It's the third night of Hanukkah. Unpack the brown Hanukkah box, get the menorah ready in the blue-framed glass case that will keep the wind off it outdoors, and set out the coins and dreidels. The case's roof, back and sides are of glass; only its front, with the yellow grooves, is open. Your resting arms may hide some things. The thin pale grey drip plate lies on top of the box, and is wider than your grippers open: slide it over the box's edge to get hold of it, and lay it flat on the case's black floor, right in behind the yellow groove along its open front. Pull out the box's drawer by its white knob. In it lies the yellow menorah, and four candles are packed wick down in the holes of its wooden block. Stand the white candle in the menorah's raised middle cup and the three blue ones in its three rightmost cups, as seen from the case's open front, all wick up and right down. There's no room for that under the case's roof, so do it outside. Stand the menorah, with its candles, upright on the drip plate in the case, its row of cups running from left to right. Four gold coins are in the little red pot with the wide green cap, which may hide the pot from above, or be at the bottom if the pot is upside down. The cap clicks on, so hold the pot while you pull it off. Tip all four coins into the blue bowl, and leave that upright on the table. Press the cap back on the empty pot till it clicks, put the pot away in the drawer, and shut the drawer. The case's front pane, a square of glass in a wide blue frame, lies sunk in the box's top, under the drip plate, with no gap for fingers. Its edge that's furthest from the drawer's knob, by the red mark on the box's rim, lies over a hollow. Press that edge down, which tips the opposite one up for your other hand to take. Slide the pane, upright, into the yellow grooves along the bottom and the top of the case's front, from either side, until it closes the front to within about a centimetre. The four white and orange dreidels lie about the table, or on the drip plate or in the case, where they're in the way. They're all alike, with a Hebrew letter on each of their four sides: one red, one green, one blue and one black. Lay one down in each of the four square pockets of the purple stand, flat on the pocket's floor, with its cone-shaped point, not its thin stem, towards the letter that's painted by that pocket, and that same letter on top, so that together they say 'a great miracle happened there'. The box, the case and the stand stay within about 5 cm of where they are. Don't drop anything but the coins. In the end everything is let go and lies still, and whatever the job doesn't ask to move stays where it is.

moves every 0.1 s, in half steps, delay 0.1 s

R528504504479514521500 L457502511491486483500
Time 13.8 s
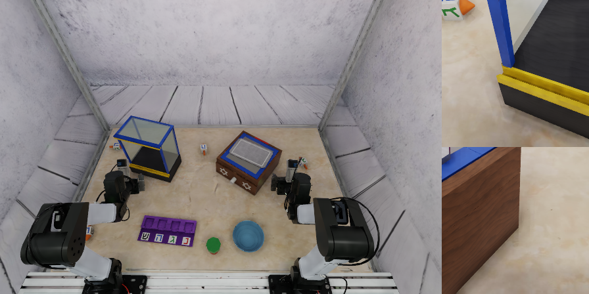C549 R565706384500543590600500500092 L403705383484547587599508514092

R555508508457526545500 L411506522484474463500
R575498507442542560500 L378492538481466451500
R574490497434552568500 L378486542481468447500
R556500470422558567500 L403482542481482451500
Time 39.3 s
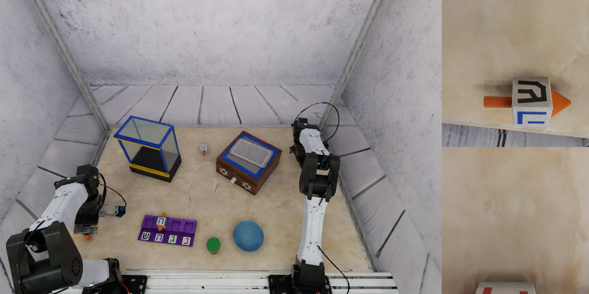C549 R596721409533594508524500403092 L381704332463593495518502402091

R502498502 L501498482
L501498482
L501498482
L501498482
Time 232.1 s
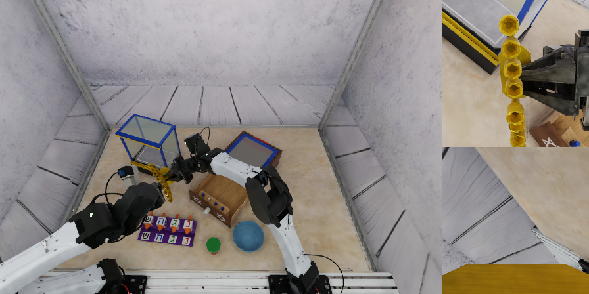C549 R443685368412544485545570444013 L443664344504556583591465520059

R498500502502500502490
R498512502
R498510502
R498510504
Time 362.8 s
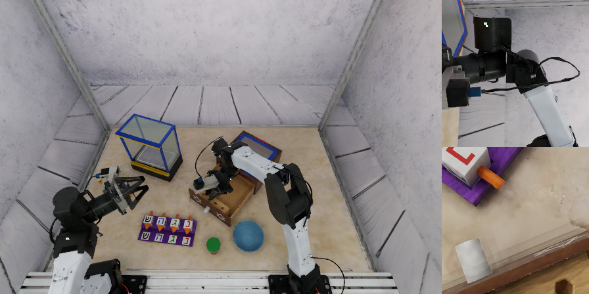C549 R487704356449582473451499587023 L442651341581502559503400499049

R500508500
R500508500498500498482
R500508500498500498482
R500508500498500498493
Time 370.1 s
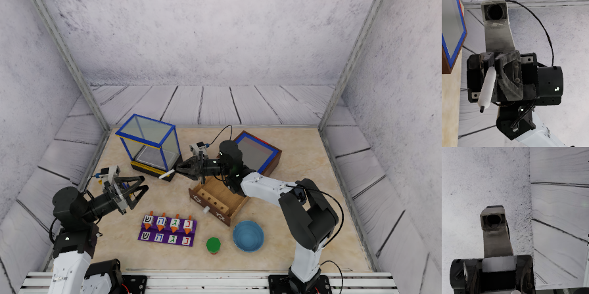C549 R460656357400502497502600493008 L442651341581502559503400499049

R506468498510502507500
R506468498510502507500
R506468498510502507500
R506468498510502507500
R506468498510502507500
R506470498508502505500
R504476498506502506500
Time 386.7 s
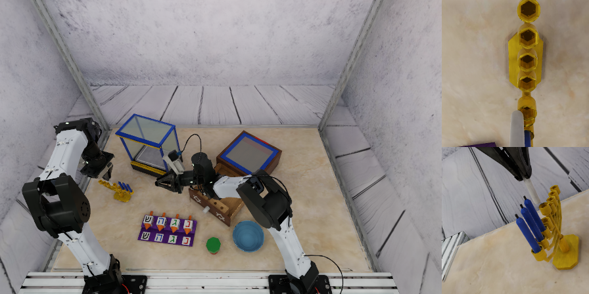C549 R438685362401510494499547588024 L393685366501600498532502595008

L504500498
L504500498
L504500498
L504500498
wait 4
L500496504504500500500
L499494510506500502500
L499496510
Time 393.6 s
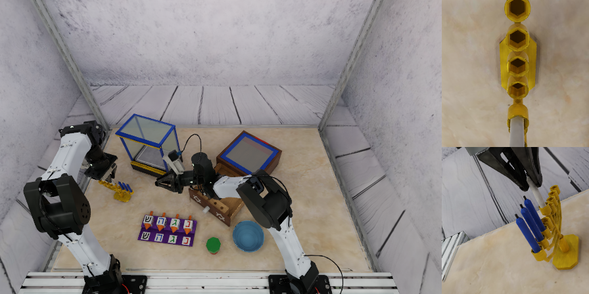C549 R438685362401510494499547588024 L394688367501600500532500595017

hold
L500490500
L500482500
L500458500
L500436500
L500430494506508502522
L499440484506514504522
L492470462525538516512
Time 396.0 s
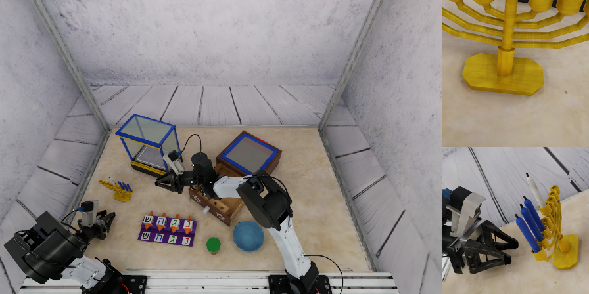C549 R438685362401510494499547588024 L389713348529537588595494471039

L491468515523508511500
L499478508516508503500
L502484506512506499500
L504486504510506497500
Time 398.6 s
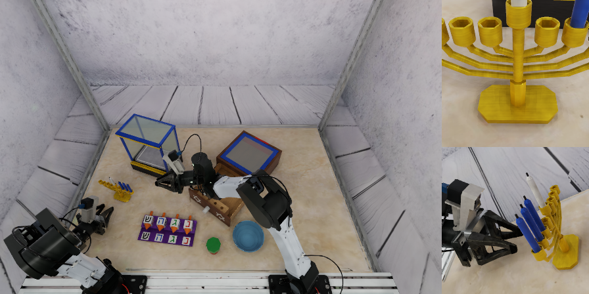C549 R438685362401510494499547588024 L390712352531533589595498468039

L503506546510500505500
L499500546512498507500
L499498540512498507500
L498494538510498505500
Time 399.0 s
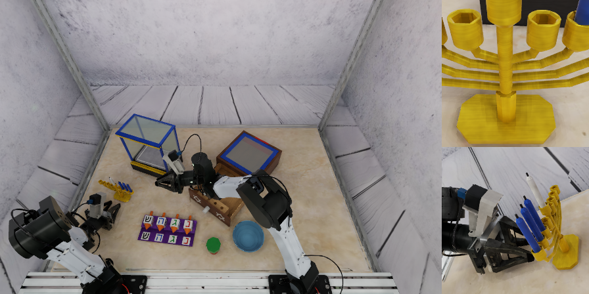C549 R438685362401510494499547588024 L393715358531532589595498467039

L498492534510500505500
L498492532510500505500
L496494530508500503500
L496492528508500503500
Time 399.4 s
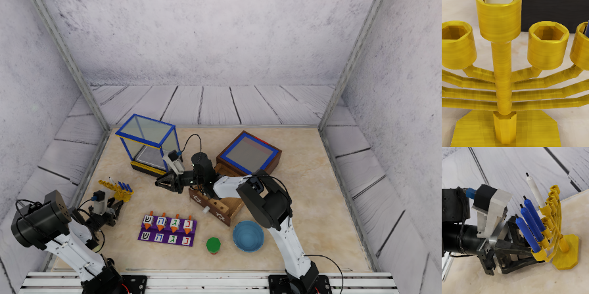C549 R438685362401510494499547588024 L394716361531532590595499468039

L496492528508500503500
L498494528508502503500
L500496528508502503500
L500494528508502503500
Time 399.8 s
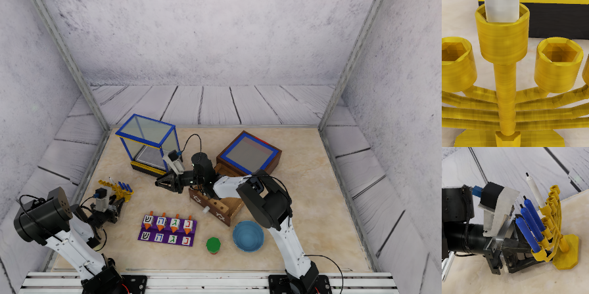C549 R438685362401510494499547588024 L394716364530531590595499468039

L500494528508502503500
L500494528506502504500
L499496520506502502500
L497496514506502502500
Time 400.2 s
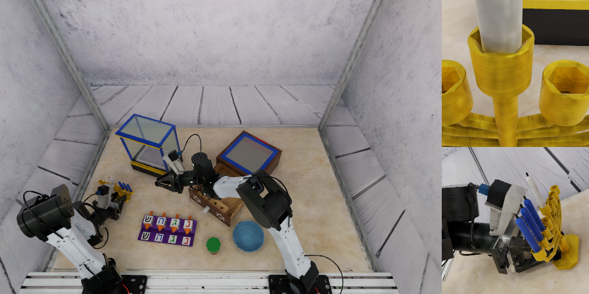C549 R438685362401510494499547588024 L395716367530531590595500468039

L497498508
L499496508506502502500
L499496508506502502500
L499496508506504504500
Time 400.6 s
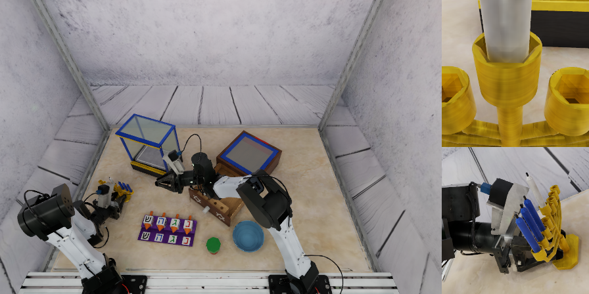C549 R438685362401510494499547588024 L395716368529531590595500469039

L498498506506504502500
L500498506506504502500
L500498506506504502500
L500496506506504504500
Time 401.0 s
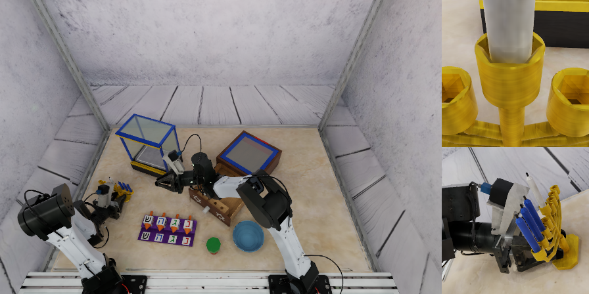C549 R438685362401510494499547588024 L395716368529531591595500469039

L500496506506504504500
L500496506506504502500
L500496506506504502500
L500496506506504502500
L500496506506504502500
L500498506506504504500
L500496506504504502500
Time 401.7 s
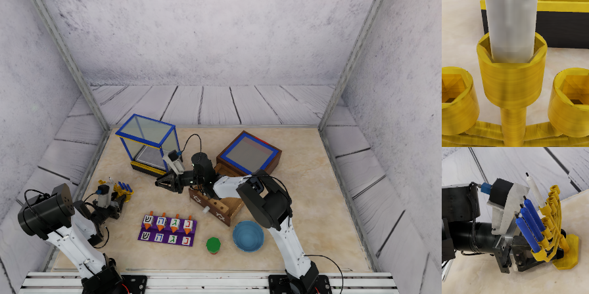C549 R438685362401510494499547588024 L394716368529531591595500470039

L500494506504504502500
L502494504504504502500
L502494504
L502496502
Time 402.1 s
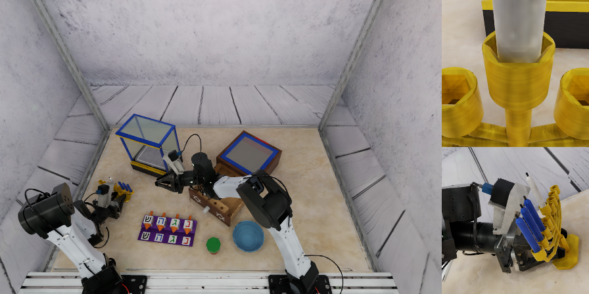C549 R438685362401510494499547588024 L394716368529530591595501470039

L504496502
L502494502
L502494502
L502496502
L504494502
L504494502
L502496502
L502494502
L502496502
L504496502504504502460
L504496502504504502460
L504496502504504502482
L502496502502504502488
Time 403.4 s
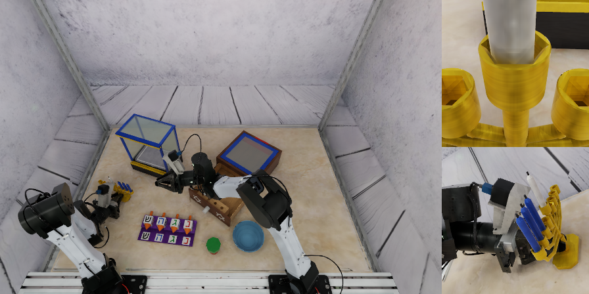C549 R438685362401510494499547588024 L394716368529530591595501470013

L502496502502504502488
L504496502504504502488
L504496502
L502496502
L502496502
L502496502
L504496502
L502496502
L502496502
L502496502
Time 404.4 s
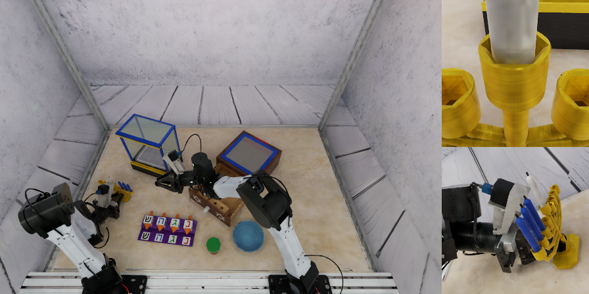C549 R438685362401510494499547588024 L394716368529530591595501469013

L502496502
L502496502
L502496502
L502496502
L502496500
L502496500
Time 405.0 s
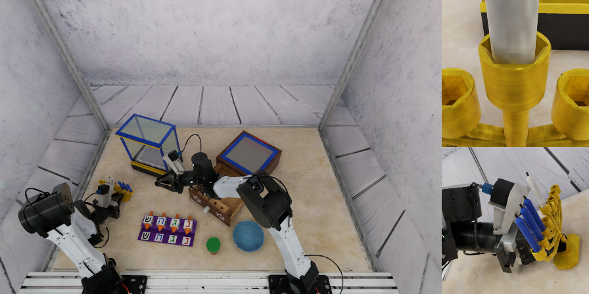C549 R438685362401510494499547588024 L395716368530529591595501468013

L502496500
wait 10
R534502472503502480540 L500474500
R568504441505504458540 L500452500
R599494415508504441535 L500432502
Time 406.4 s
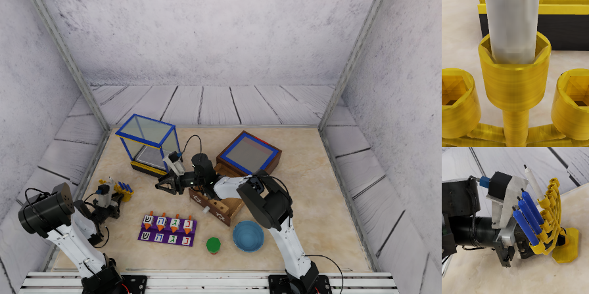C549 R443690359402519494505550587063 L395714368530529591595502468013

R606468411518502439515 L502426502
R610476407520502435507 L535436514500504498490
R614514398513502425500 L564442528502506496490
R621542390507502417500 L585440543508506497490
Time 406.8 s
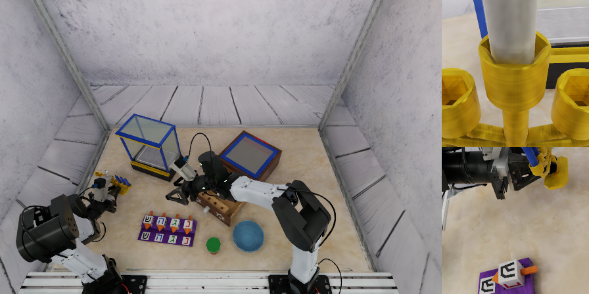C549 R458680346410544501519537591077 L400701370534524591593508463013

R629546391505502416500 L579432549512498499490
R635540391505504416500 L548454553504490498490
R639530393507504417500 L522472559500484496490
R643524392507504417500 L498496562490482495490
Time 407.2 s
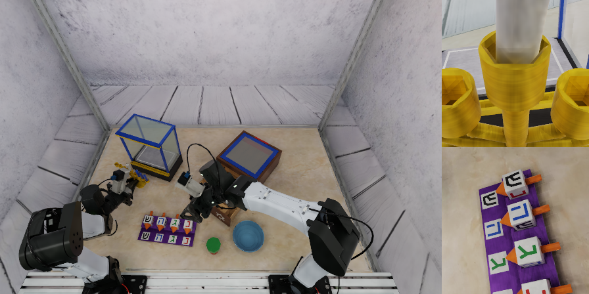C549 R473684331432573504531524592077 L416695376542522588589509455013

R648518398509506417500 L494520561481482491490
R638516409509506423500 L491522543484484493490
R627512422509508429500 L490512527488486495490
R587530454507510449500 L483498517496486496490
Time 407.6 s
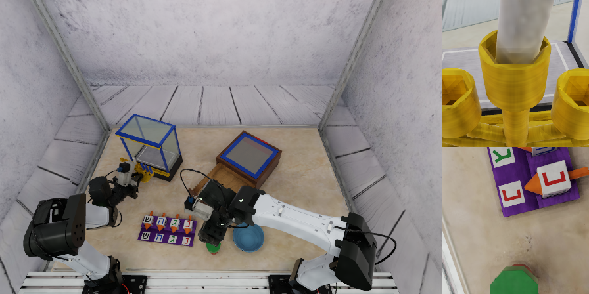C549 R491688315463593506536508593077 L417699381539528588591503458013

R553550483506510468500 L485490517500488498490
R530540500505508484500 L485486517502490498490
R518526499501506490500 L487486517502490500490
R504504500 L487486517502492500490
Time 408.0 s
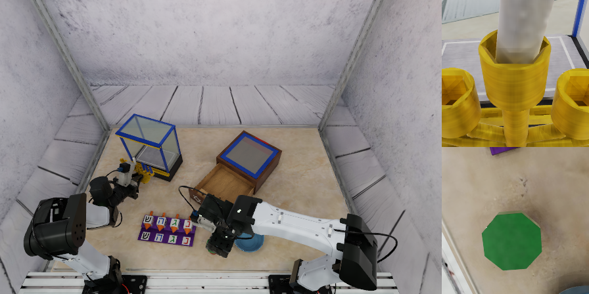C549 R497694312476597509539501592077 L417700381538529588591502459013

L487486517502492500490
L487486517502492500490
R504498498 L487486517502492500490
R504498496 L487486517502492500490
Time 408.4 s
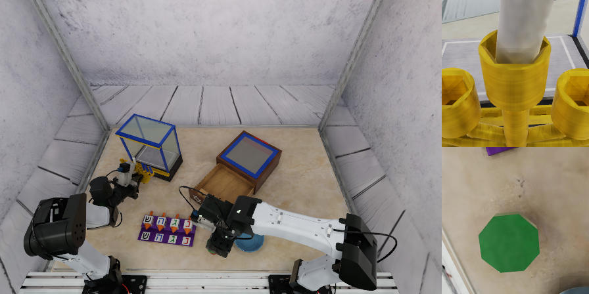C549 R497694313475596510540501592077 L417700381538529588591502460013

R504498496 L487486517502492500490
R504498496 L487486517502492500490
R504498496 L489486515502492498490
R504498496 L493492509500494498490
R504498496 L496496502
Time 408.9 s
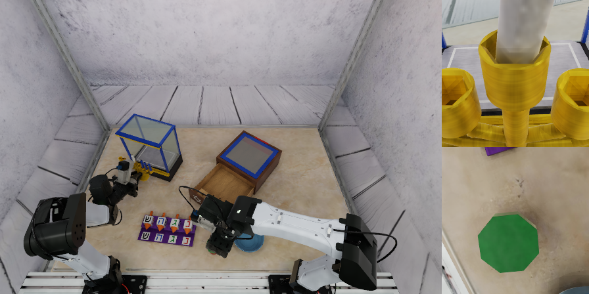C549 R497694313476596510540501592077 L415698383536528589593502462013

R504498498
R504498498 L500496500
L500494502
L500492502
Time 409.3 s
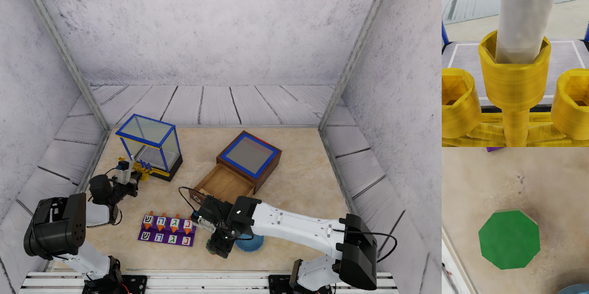C549 R497694312477597509540501592077 L415699383535529589593502463013

L500492502
L500492502
L500492502
L500492502
R498496500 L500492502
R498496502 L500492502
L500492500
L500494500
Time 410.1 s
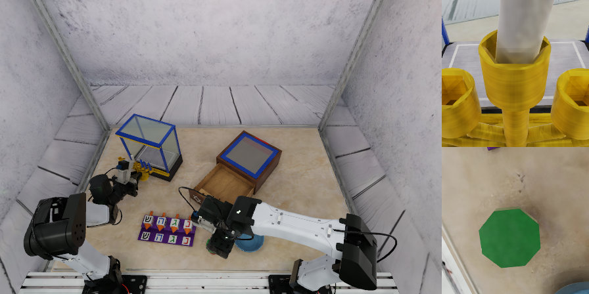C549 R497694312477597509540501592077 L415699383535529589593501463013

L500494500
L504494506
L507496514
L509496519
L507502522
L505512522
L505516520
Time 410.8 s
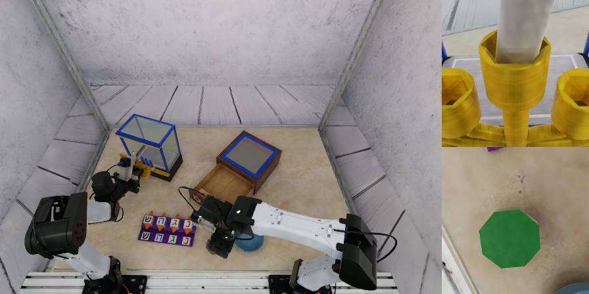C549 R497694312477597509540501592077 L417697386536528589593502462013

L505514522
L508508524
L503506516
L501506508
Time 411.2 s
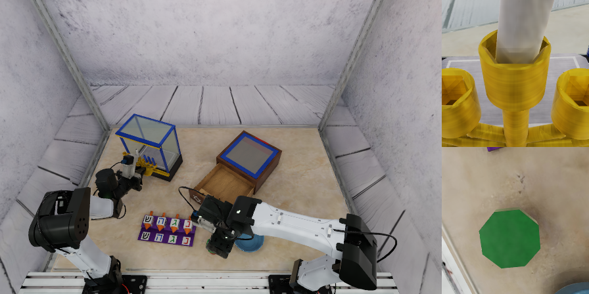C549 R497694312477597509540501592077 L419698390536529589593502462013

L496508502
L496508502
L498506502
L498506502
L498506502
L498506502
L498506502
L498504502
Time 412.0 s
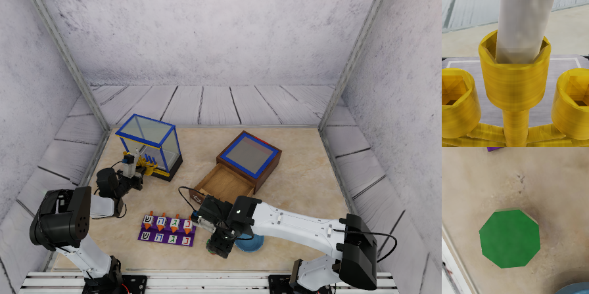C549 R497694312477597509540501592077 L418699390535529589593501463013

hold
hold
L498496502
hold
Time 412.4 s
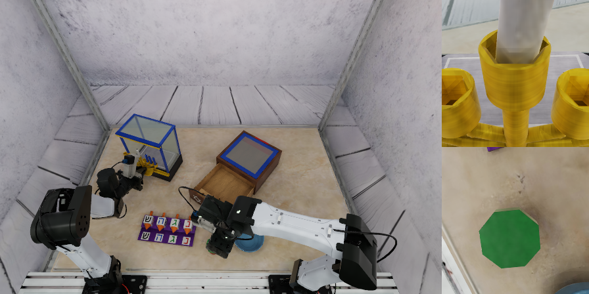C549 R497694312477597509540501592077 L418699390535529589593502463013

hold
hold
L503498510
L507498520
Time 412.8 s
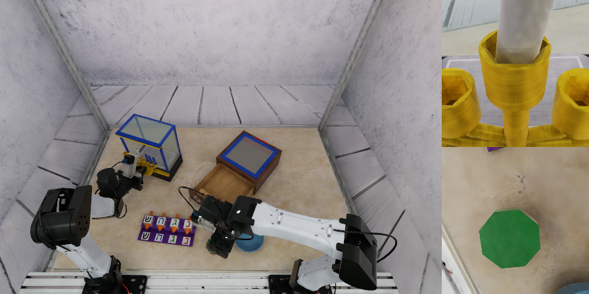C549 R497694312477597509540501592077 L418699390535529589593502463013

L510498527
L514498529
L512500529
L512502529
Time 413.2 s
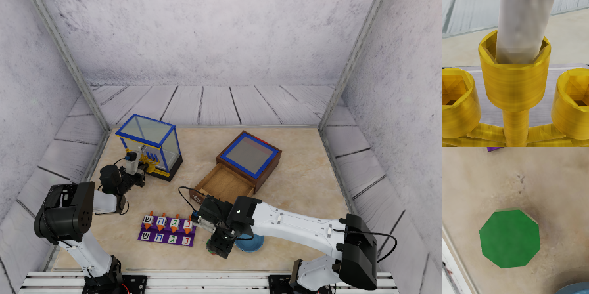C549 R497694312477597509540501592077 L420698395535528589593503463013

L512504527
L512504527
L512506527
L512508527498498498490
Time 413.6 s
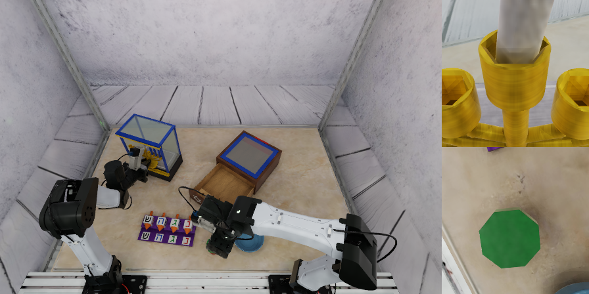C549 R497694312477597509540501592077 L422698400535527590593503462013

L510510525
L509512521
L507508520
L507504520
